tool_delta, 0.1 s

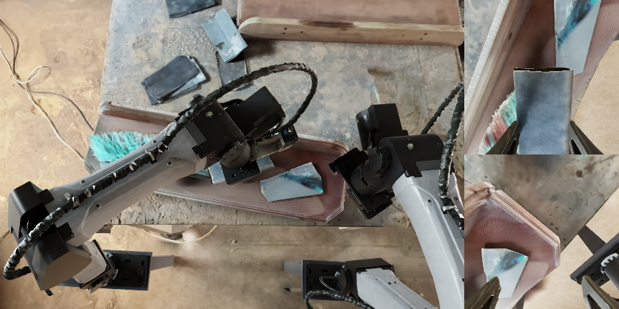R 245 689 125, -1 100 -1, 51 -1 -86, 83. L 23 657 174, 21 98 5, 31 -1 -95, 51. Camera 808, 0 96 28, 100 0 0

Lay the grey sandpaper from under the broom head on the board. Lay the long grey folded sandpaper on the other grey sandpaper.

R523529471501502481501 L526515510503498499458
